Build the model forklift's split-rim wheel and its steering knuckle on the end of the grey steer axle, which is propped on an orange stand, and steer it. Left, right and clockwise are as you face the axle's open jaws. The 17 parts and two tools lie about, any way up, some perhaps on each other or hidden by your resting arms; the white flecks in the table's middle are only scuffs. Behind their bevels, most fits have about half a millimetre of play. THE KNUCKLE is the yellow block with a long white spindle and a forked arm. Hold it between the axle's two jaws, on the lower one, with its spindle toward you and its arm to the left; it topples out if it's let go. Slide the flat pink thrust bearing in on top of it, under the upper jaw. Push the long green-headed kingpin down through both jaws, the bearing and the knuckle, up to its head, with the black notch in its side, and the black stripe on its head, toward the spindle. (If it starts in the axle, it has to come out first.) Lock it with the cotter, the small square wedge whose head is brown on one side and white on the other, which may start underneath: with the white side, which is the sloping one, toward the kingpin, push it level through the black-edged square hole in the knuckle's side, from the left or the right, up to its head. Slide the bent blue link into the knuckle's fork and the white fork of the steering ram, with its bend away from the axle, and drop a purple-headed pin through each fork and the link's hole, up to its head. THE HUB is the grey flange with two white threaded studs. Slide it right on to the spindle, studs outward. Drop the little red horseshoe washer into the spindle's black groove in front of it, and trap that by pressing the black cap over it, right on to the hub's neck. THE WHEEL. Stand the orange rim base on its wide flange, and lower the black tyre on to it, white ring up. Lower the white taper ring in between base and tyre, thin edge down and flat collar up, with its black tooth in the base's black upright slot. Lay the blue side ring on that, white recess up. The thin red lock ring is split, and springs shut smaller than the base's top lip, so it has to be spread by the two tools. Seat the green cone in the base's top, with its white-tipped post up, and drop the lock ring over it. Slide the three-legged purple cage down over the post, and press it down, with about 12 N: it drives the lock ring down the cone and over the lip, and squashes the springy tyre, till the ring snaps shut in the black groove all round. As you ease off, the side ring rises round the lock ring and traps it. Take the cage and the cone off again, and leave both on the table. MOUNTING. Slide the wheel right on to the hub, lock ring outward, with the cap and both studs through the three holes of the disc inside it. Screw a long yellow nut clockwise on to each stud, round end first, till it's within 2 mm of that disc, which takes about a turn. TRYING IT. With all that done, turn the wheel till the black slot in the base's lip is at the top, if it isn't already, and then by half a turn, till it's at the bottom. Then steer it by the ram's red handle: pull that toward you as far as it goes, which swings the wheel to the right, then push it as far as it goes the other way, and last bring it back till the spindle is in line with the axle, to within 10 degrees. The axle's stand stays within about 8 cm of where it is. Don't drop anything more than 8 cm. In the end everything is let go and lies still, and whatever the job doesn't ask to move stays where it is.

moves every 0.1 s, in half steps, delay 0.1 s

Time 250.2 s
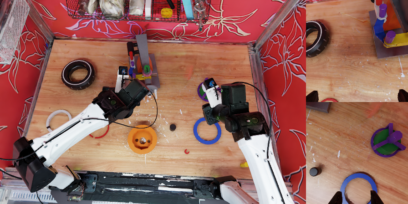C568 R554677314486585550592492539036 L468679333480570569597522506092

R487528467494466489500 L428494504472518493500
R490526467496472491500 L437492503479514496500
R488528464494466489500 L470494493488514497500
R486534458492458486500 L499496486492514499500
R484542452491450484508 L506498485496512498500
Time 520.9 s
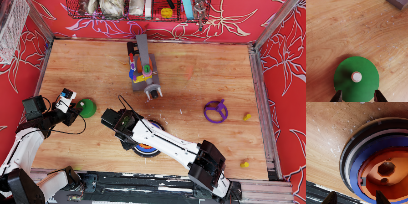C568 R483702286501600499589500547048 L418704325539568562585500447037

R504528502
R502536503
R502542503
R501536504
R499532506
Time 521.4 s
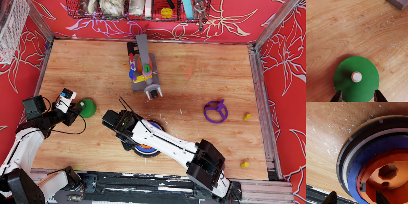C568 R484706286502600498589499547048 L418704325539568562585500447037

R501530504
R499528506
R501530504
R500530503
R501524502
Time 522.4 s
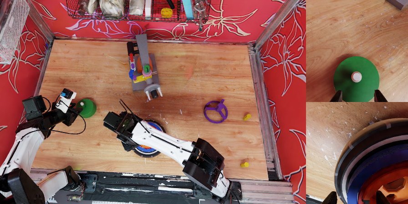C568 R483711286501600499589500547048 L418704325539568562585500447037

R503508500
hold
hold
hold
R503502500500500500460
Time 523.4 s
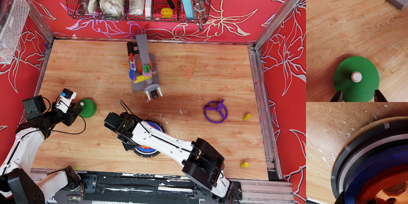C568 R483712286501600499589499546025 L418704325539568562585500447037

R502500499
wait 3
R503474500501502502490 L527474502504516505500
R504450499501504504490 L551450504508532507500
R510432500504510512490 L571430504510544510500
R513414500507516520490 L582430498510550510500
R513408508515522529490 L583444490507550510500
R517408509519526535490 L581454484504550509500
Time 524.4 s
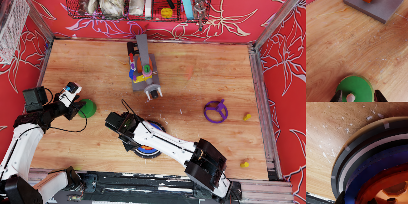C568 R485709285499600498590502544025 L427692328547565560573509433037

R508428511516522531490 L557474482500538507500
R502438516517522532490 L558478484500538507500
R497444520518524537490 L565482486499542508500
R502444519521526541490 L577476489500550510500
R501432522522530546490 L581472491503552510500
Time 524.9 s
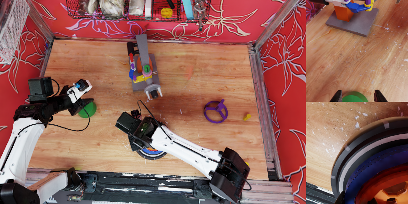C568 R490703284487599504594511532025 L439682328557564552554518418037

R495426526525530549490 L577478489504552512500
R490426533526530551490 L578486486504552512500
R490430533527530549490 L578492486504554512500
R490432533527530549490 L576496488504554512500
R489430536527532549490 L577498489504554512500
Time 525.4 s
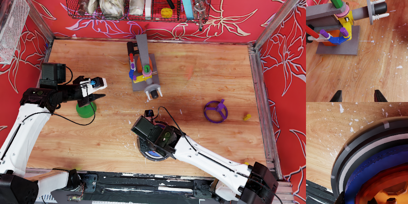C568 R494699284470594515595527518025 L454673330566565538524529408037

R490426540529532551490 L576502488504554512500
R491422544532532551490 L576506488504554512500
R489420546533532553490 L575512486504554512500
R491418547533534553490 L551518484499538508500
R489416548533534553490 L525522481495524506500
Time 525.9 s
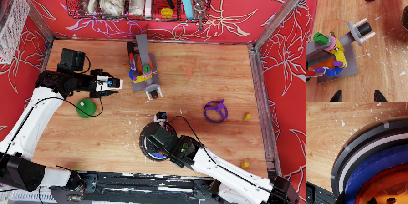C568 R498697285457586528590543505025 L469670331571567522493538408037

R490414550534534555490 L507524480491514504500
R490412550534534555490 L504520485491510502500
R490408550534534557490 L505518486491508502500
R490404550535534559490 L506520488491506502500
R492402552535534559490 L506516491493504500500
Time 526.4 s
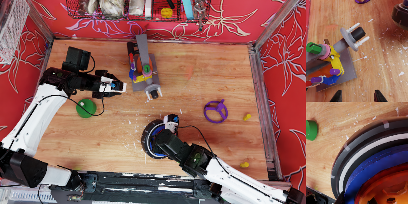C568 R501696287449575543581558495025 L471671329571568517486538408037

R493400553535534559490 L502510493
R493396553538534559490 L500506497
R494394555538536559490 L500504497
R496392554537536562490 L500504497
R498392554537536562490 L499506498
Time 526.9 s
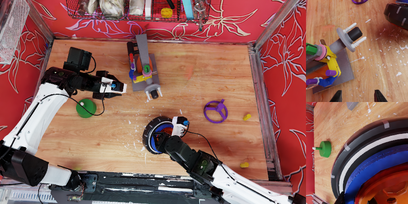C568 R504694291445560558567573488024 L471672329571569515485536408037

R502394552537536562490 L499506498
R503394550536534561490 L499504498
R503396548534534562490 L499504498
R505396546534534562490
R505398549534534562490
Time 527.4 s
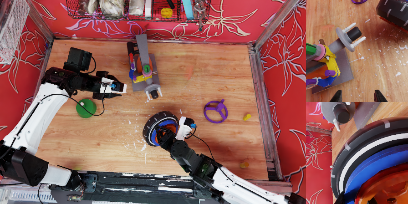C568 R506692297447543573550586486024 L471672329571569515485536408037

R507398552536536563490
R509398551536534563490
R510398550536534563490
R509400538531526554490
R508400537532524551490
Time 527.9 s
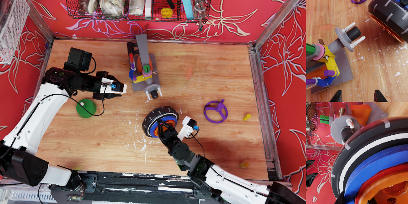C568 R507691304454527585531594487024 L471672328571569515485535408037

R510402533530522550490
R508404534530522550490
R511406527527518545490
R511404527529518545490
R511404527529518545490
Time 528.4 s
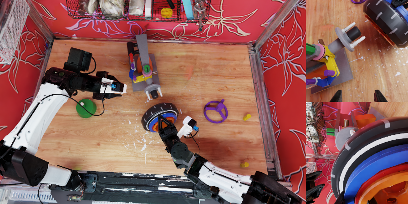C568 R508690308460518590521597490024 L471672328571569515485535408037

R509412528528518544490
R510414523526514541490
R511410517525512539490
R508408511522508536490
R506414508521508531490
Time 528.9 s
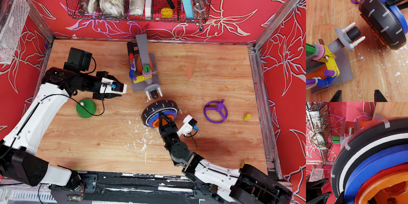C568 R509689311464512593513599493024 L471672328571569515485535408037

R504420509520506530490
R504420509520506530490
R503424508519504528490
R501432504517504525490
R498442504515502519490
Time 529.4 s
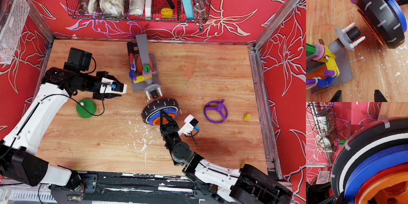C568 R509685311466506594507600496024 L471672328571569515485535408037

R497456502511500514490
R497476500506498508490
R497492500
R496502498
R497506500
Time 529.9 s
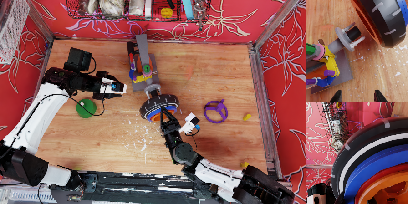C568 R509678312467498594499600502024 L471672328571569515485535408037

R497506500
R497506500
R497506500
R497506500
R497506500
R497506500
R497506500
R499504498
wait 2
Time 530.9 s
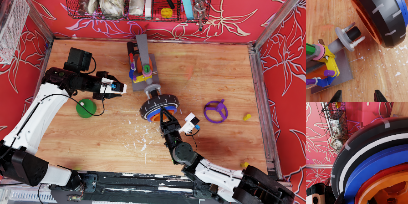C568 R509678312467498594499600502024 L471672328571569515485535408037

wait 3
R499500508501500502490
R496502515504500505490
R494502522502500506490
R491502524503500508490
R491496524504500509490
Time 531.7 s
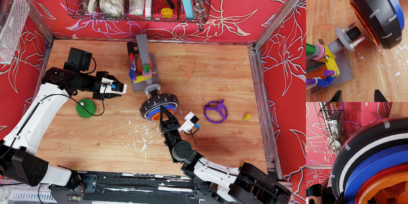C568 R509680314467499594500600501024 L471672328571569515485535408037

R491490524506500511490
R491490524504500509490
R491490524504500509490
R490492523503498508490
R491496522502498506490
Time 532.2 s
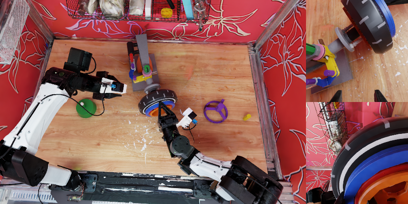C568 R507679319467497595498600502024 L471672328571569515485535408037

R492498519
R492498519
R492500519
R493502518
R494502512
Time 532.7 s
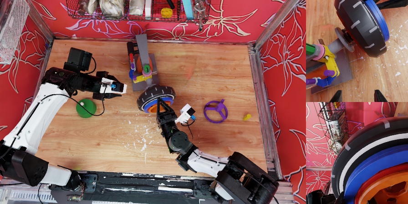C568 R506678322467496594497600503024 L471672328571569515485535408037

R496504508
R496504505
R498504504
R499504506
R499502506
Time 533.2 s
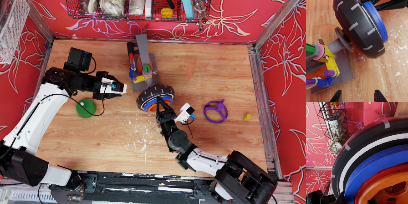C568 R506679323467496594497600503024 L471672328571569515485535408037

R500502503
hold
R500494500
R500496500
hold
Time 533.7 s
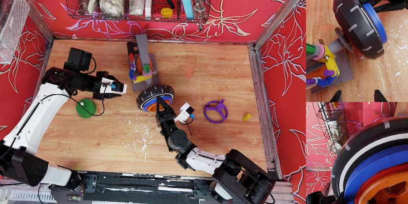C568 R506679323467496594496600503024 L471672328571569515485535408037

hold
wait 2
R499502506
R498504511
R495502516
R495502516
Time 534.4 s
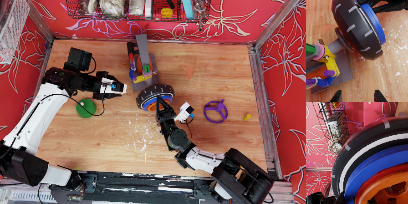C568 R506679324467496594496600503024 L471672328571569515485535408037

R494500515
R494500515
R494502515
R495502514
R494500509
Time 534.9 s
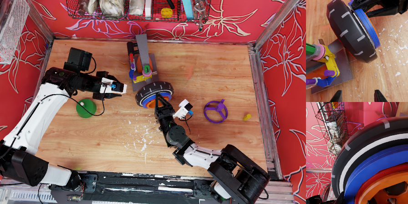C568 R505679327467495594495600503024 L471672328571569515485535408037

R498500504
hold
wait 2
R496502511
R493500520
R492500519
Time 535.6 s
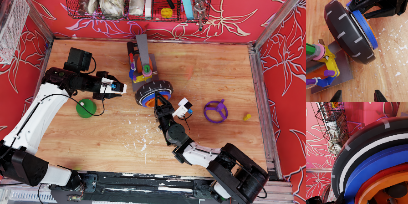C568 R504679329467495594495600503024 L471672328571569515485535408037

R491502517
R492502513
R493500518
R495500514
R494500512
